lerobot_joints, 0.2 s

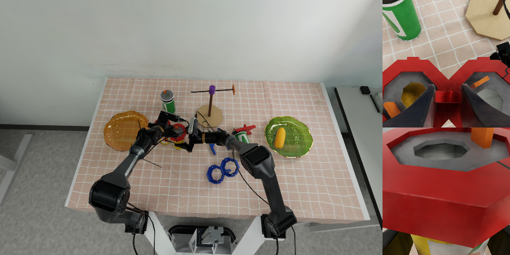R joints 34 135 -84 -73 -50 43, 381 133 71, 12 93 -34, 99 -12 0, 67. L joints -14 87 -58 -11 24 13, 392 174 164, 60 -21 -77, -35 -94 -1, 22. Camera -91 41 1034, 49 3 -87, 3 -100 -1
{"right_j1.pos": 33.7, "right_j2.pos": 134.9, "right_j3.pos": -84.0, "right_j4.pos": -73.0, "right_j5.pos": -50.2, "right_j6.pos": 43.2, "right_grip.pos": 66, "left_j1.pos": -14.0, "left_j2.pos": 87.2, "left_j3.pos": -58.3, "left_j4.pos": -10.9, "left_j5.pos": 23.8, "left_j6.pos": 13.2, "left_grip.pos": 21}

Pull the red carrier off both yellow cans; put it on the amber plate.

{"right_j1.pos": 33.6, "right_j2.pos": 135.4, "right_j3.pos": -83.6, "right_j4.pos": -73.2, "right_j5.pos": -49.9, "right_j6.pos": 42.9, "right_grip.pos": 25, "left_j1.pos": -13.8, "left_j2.pos": 86.4, "left_j3.pos": -59.3, "left_j4.pos": -11.1, "left_j5.pos": 24.4, "left_j6.pos": 13.5, "left_grip.pos": 0}
